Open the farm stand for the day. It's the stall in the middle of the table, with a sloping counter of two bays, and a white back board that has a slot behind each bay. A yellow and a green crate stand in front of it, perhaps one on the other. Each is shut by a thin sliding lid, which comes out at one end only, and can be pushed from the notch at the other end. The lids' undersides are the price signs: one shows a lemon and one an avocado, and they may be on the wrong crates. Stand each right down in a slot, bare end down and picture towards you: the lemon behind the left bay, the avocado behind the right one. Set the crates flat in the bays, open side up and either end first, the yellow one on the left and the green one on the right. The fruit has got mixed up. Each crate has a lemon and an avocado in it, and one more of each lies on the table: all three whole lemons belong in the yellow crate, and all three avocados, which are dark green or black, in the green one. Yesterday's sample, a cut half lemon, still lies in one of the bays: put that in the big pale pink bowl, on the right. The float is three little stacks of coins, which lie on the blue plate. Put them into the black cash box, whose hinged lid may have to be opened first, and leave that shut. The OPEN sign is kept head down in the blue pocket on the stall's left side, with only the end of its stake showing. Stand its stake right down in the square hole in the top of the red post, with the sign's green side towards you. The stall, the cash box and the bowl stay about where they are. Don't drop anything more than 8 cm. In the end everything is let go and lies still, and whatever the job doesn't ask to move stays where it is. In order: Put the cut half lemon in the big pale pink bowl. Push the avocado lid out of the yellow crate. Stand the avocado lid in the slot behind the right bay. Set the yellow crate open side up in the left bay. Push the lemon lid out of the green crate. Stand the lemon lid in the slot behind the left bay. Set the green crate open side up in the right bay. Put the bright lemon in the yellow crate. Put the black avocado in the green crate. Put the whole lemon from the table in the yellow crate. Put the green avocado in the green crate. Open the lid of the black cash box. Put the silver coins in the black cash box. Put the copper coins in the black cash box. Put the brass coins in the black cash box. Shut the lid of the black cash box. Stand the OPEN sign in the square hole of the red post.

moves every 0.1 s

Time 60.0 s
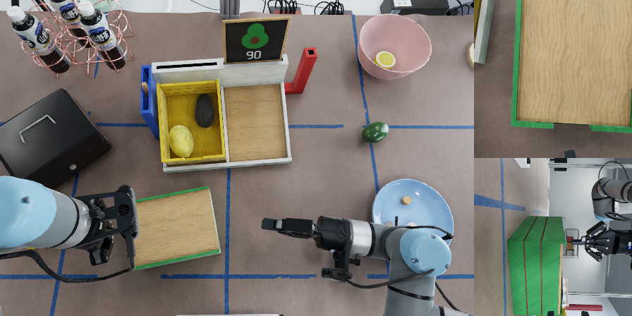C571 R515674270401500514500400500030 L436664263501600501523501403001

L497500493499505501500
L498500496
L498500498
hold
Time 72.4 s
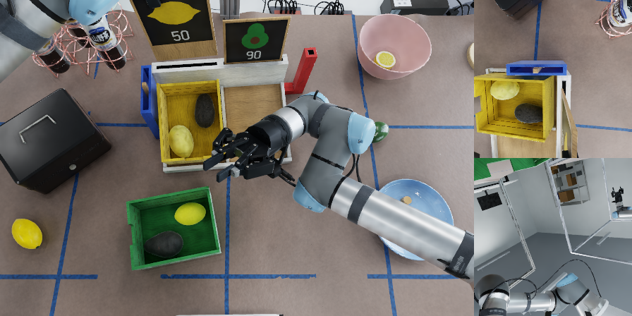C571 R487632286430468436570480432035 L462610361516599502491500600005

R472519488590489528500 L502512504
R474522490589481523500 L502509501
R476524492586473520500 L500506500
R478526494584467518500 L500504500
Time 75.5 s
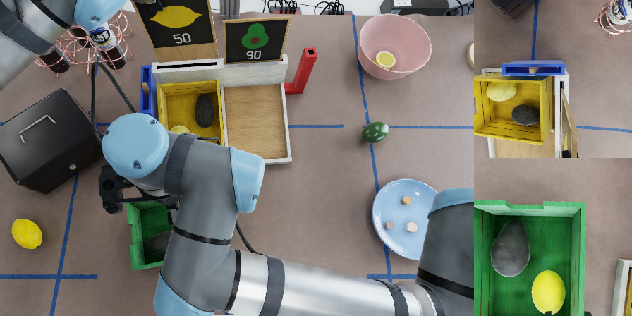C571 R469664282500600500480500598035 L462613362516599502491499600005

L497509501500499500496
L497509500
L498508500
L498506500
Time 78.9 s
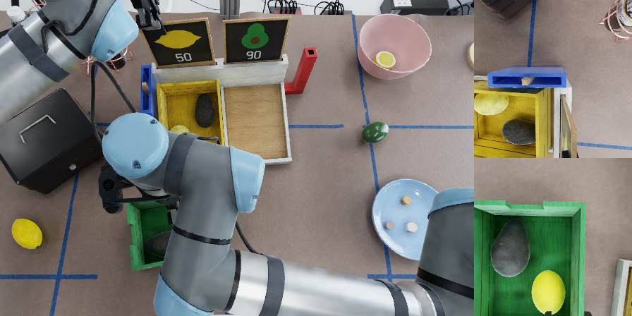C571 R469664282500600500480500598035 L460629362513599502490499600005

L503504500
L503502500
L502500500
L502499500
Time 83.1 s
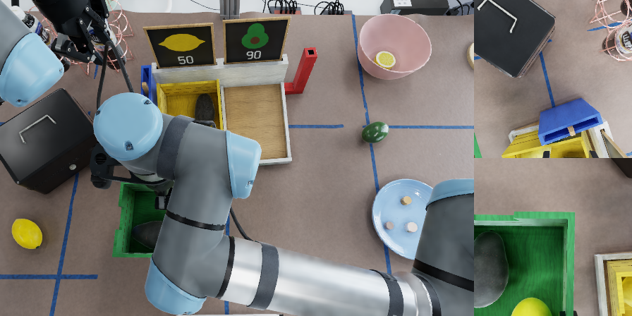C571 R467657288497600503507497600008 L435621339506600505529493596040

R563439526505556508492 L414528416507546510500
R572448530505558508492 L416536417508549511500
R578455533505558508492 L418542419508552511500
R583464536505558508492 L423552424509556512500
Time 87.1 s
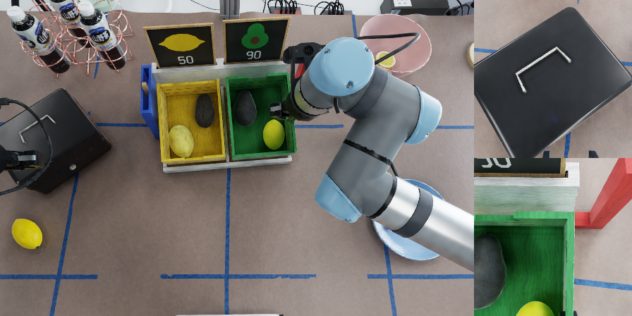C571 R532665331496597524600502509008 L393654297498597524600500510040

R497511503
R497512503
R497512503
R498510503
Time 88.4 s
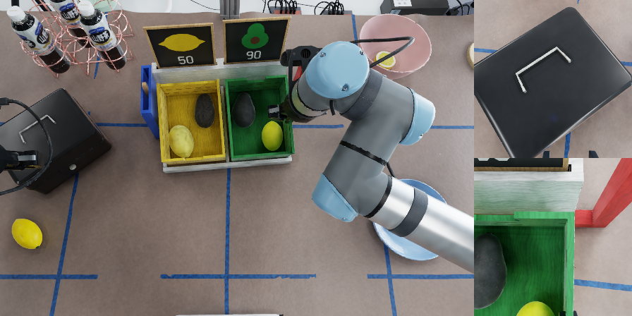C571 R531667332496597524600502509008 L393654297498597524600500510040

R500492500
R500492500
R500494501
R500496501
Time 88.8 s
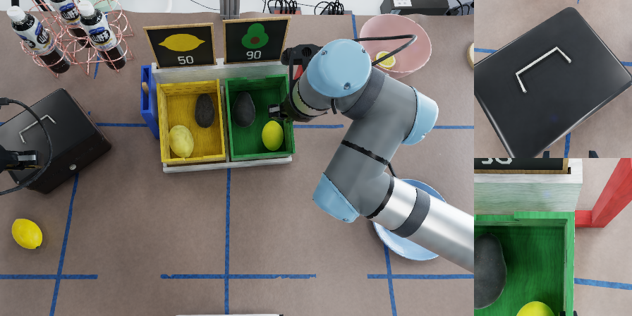C571 R531665331496597523600502509008 L393654297498597524600500510040

R500497501
R500498501
R500498501
hold
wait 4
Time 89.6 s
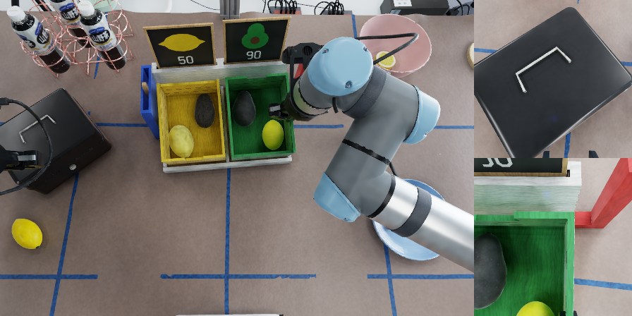C571 R531665331496597524600502509008 L393654297498597524600500510040

R499502501
R499503502
R499506502
R499508503
R499511503
R499512503
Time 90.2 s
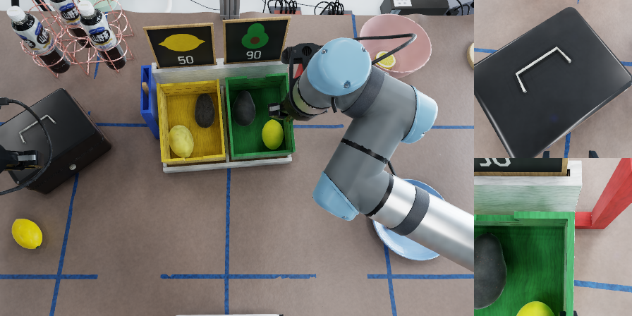C571 R531666332496597524600502509008 L393654297498597524600500510040

R499512503
R498511502
R500500500
R500500500
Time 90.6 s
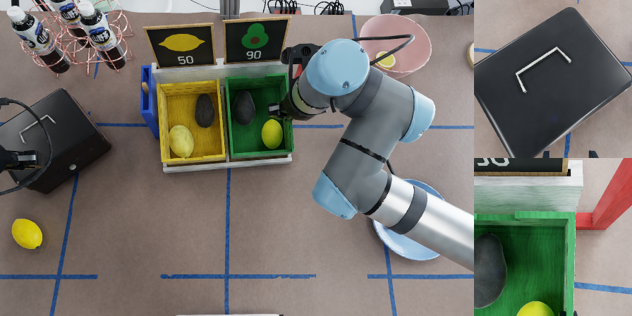C571 R531667333496597524600502509008 L393654297498597524600500510040

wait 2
R499499500
R500498499
R500497498
R500495497
R500494497
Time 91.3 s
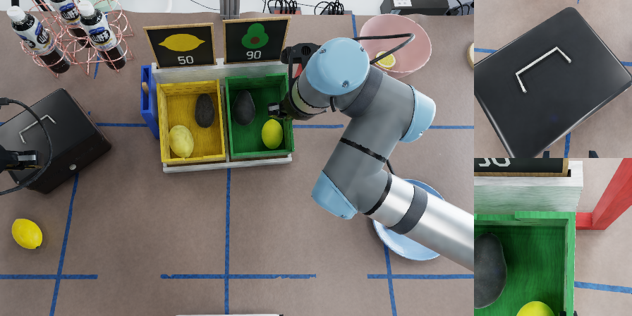C571 R531666332496597524600502509008 L393654297498597524600500510040

R500494496
R500496497
R501498498
hold
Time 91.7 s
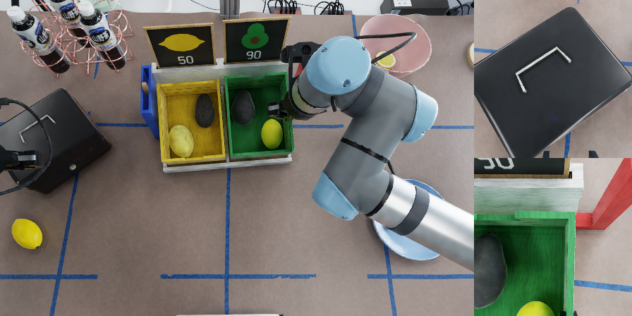C571 R531665332496597524600502509008 L393654297498597524600500510040

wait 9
R499501500
R499502500501499500492
R499505501
R498507501
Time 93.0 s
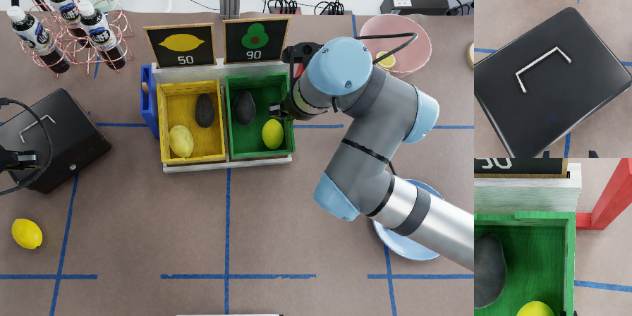C571 R531665332496597524600502509008 L393654297498597524600500510040

R498511501
R499512502
R499512502
R499510502
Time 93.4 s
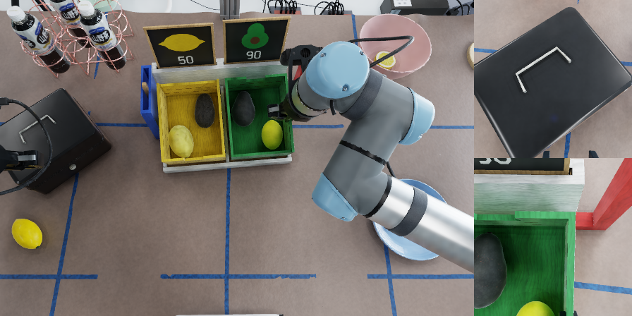C571 R531667332496597524600502510008 L393654297498597524600500510040

R499508501
R499505500
R499503500
R499502500
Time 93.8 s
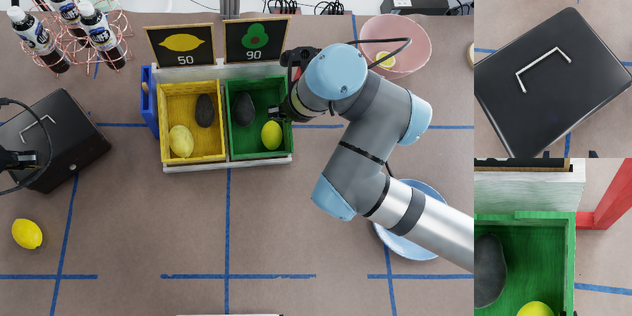C571 R531669333496597524600502510008 L393654297498597524600500510040

R499502500
hold
hold
hold
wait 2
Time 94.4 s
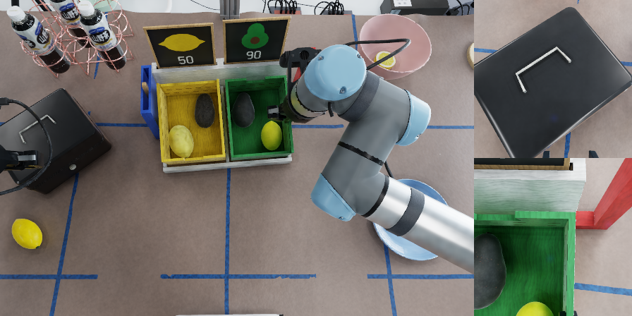C571 R531669333496597524600502510008 L393654297498597524600500510040

hold
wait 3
R500499500500500500514
R500499500500500500513
R500493498500500500513
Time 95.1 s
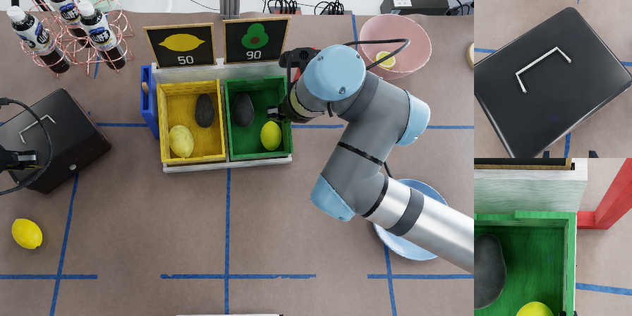C571 R531669333496597524600502510009 L393654297498597524600500510040

R501487497500500500513
R500477493500500500511
R500468489
R492464479
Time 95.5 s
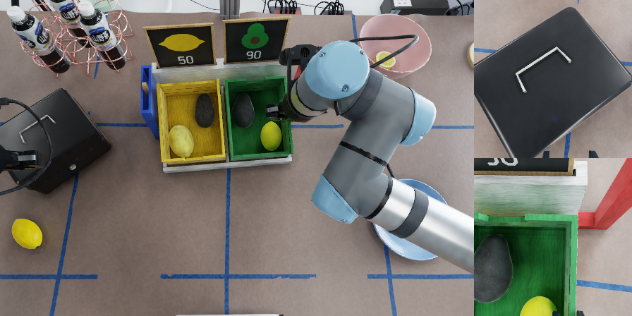C571 R530665331496597524599502510021 L393654297498597524600500510040

R483463468
R470469456500500499519
R459476445500500498519
R460483447500500498519
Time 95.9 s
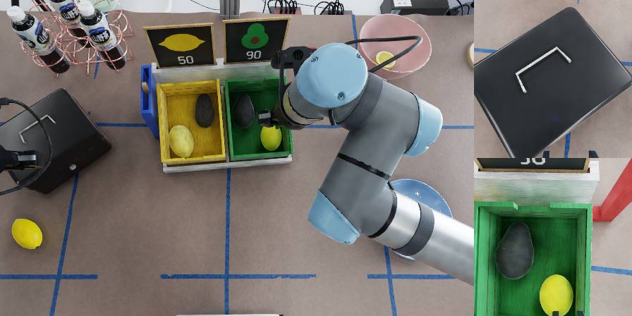C571 R524657322496597524599501510025 L393654297498597524600500510040

R463489452500500498519
R474494466500500499511
R484497478
R491499488
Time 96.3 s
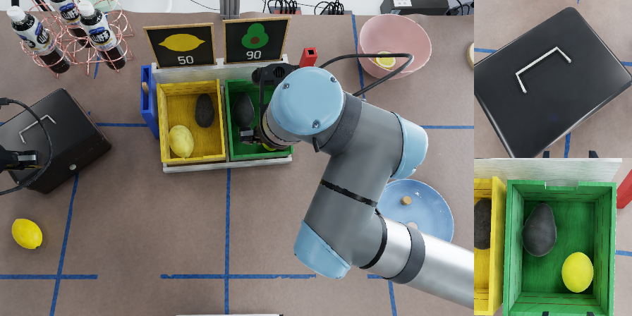C571 R516654313497597525600500510040 L393654297498597524600500510040

R496500494
R498500497
hold
hold
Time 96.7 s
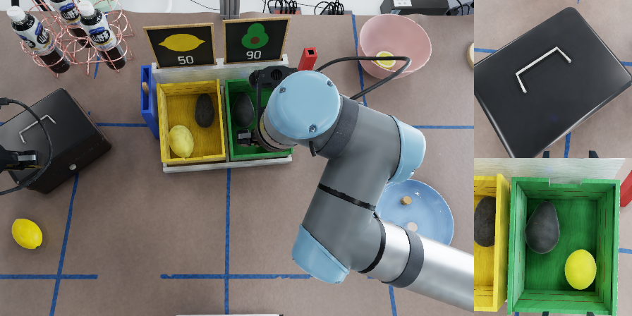C571 R516654312497597525600500510040 L393654297498597524600500510040

hold
hold
R502500507498508499531
R504500515496516499531
R506501527493533499531
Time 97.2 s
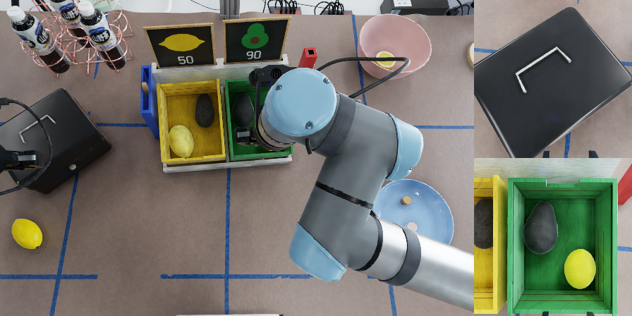C571 R516654313499597523600500505044 L393654297498597524600500510040

R509502539490548499531
R511507543487564498522
R512511544485576498508
R512522537484579497500
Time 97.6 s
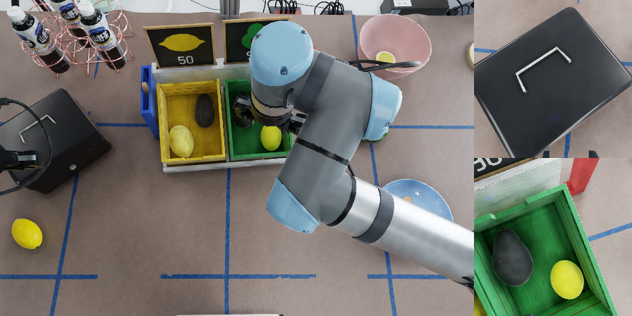C571 R518656322508599511591497458071 L393654297498597524600500510040

R512531530484579496500
R511543520487567496500
R511552512489556497500
R510555506493538498500
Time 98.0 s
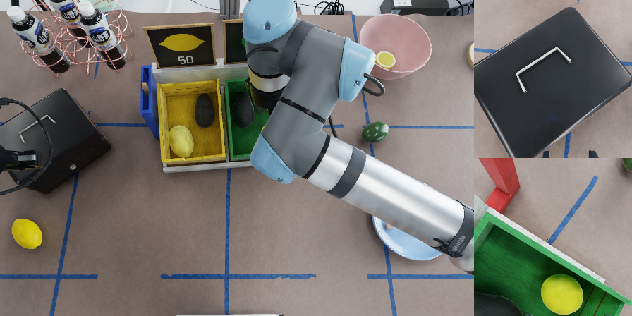C571 R520666327513599493553488416071 L393654297498597524600500510040

R510555502496524499500
R508549499498513499500
R508544497499507499500
R507537496499503499500
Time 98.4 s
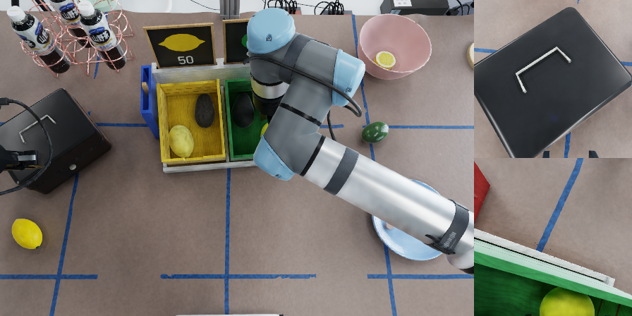C571 R521677327512599489540485409071 L393654297498597524600500510040

R506530496
R506523497
R505518498
R504512499500500500460
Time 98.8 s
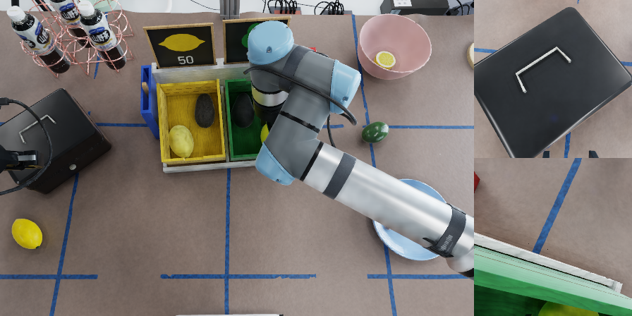C571 R522683327512599489539485409071 L393654297498597524600500510040

R503508499500500500460
R503505500500500500460
R503504500
R503503500500500500460
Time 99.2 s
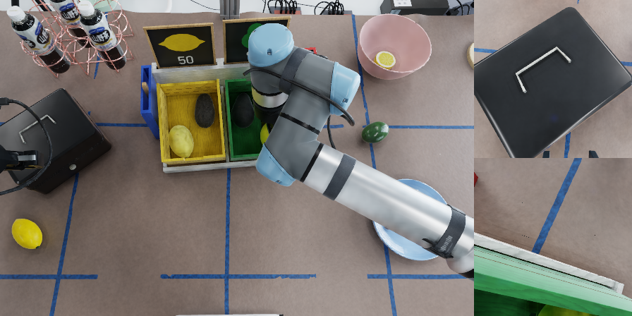C571 R522683326512599489539485409063 L393654297498597524600500510040

R506501497500500500460
R506502497499501500460
R506501498500501500460
R505501498
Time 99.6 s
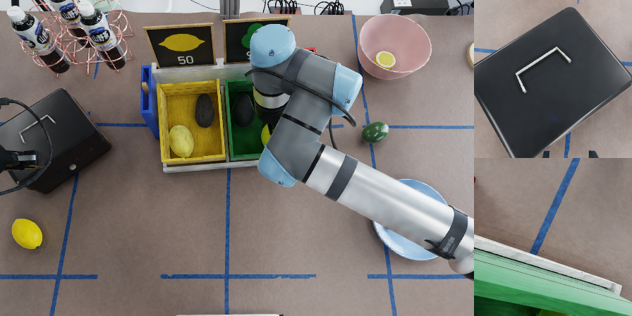C571 R523683326512599489539485409063 L393654297498597524600500510040

R504501499
R503501499
R503501500
R502501500
R502502500
R502502500
R502502500
R502501500
R502501500
R502501500
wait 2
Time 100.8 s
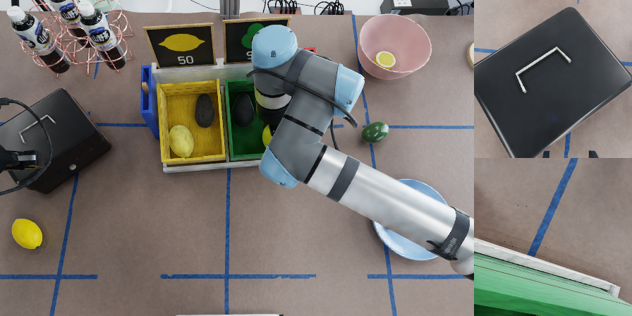C571 R524683326512599489538485409063 L393654297498597524600500510040

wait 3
R499494501 L512500502
R499488502 L524501504
R497475504 L548501507
R495463506 L569502510
R495448505500496500490 L591502512
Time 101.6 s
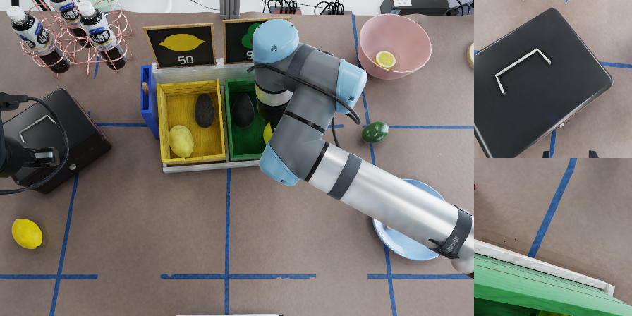C571 R524679326512599489538485409063 L402654299498597524600500510040

R497437504501493500490 L607502513
R509430497503483501490 L617501514
R521425491505475501490 L623501514
R543428479507464502490 L626500514
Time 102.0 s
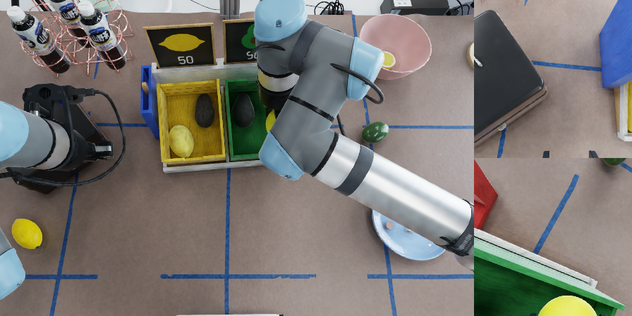C571 R525664325513599492549487414062 L429655303498597524600500510040

R564433468509457502490 L628500514
R581446458510451502490 L622499513
R593456451511448502490 L616499512
R600473446511446502490 L596498509
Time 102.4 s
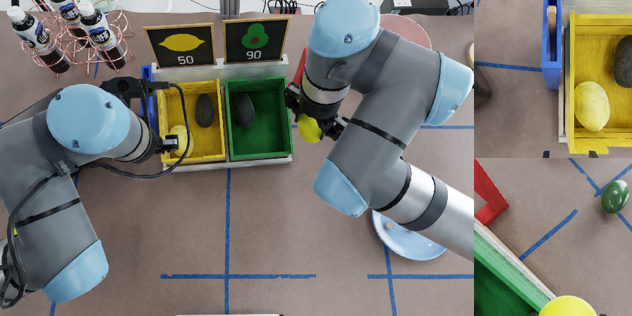C571 R543650317511599504578494438062 L459655306498597524600500510040

R603485444511444501490 L578498507
R594497445511444501490 L553499504
R586505449511444501490 L532499502
R568508458510452501490 L518500501
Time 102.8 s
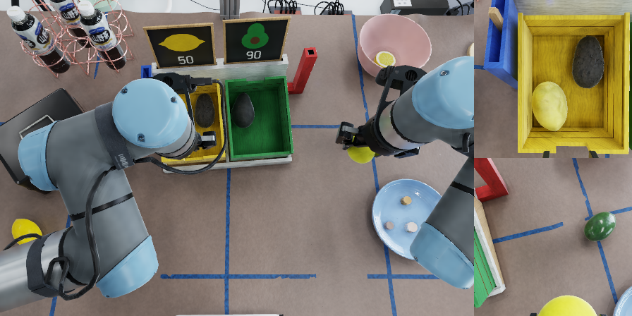C571 R567649304505598517598499479062 L473654308498597524600500510040

R552510467509459501490 L509500500
R533507478506472501490 L504500500
R519504486504482501490 L502501499
R509502493502490501490
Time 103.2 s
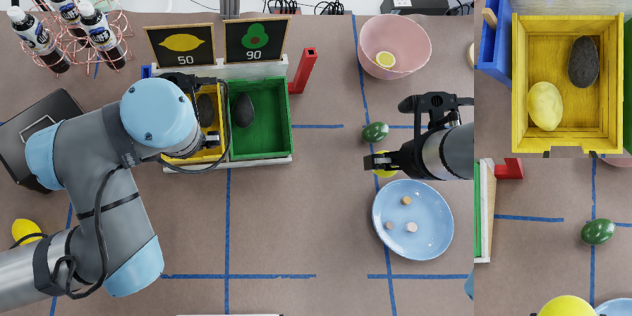C571 R577651298499597524600500506062 L475654308498597524600500510040

R504501496501495501490
hold
hold
hold
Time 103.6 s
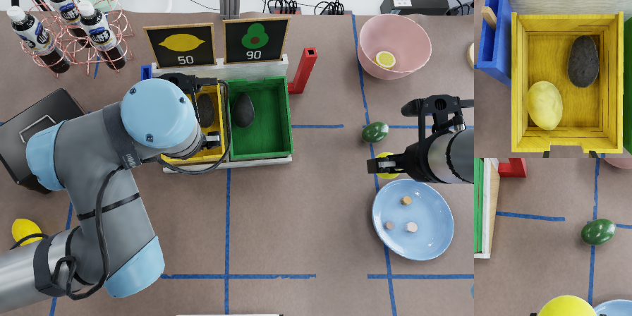C571 R578652297498597524600500509062 L475654308498597524600500510040

hold
hold
hold
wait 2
L502495506500500500460
